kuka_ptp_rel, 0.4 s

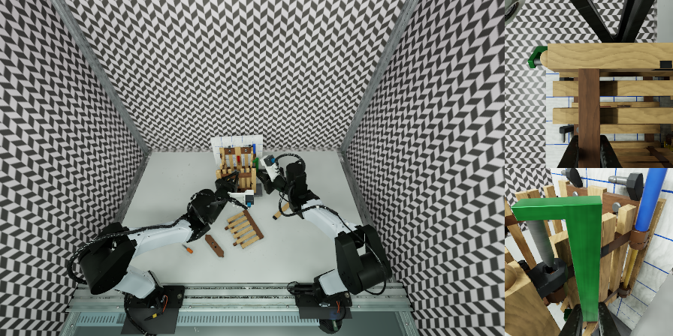R joints 20 85 51 19 -28 -7, 397 -79 233, 65 72 -24, 74 -67 -1, 12. L joints -46 89 45 45 -20 92, 364 9 260, 89 -45 0, 1 1 -100, 14. Camera -113 -59 887, 63 1 -77, 0 -100 -1

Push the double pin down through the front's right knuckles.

R: PTP_REL {A1 -0.01, A2 0.12, A3 0.05, A4 -0.06, A5 -0.05, A6 -0.08}
R: GRIP(0.0)
L: GRIP(0.0)
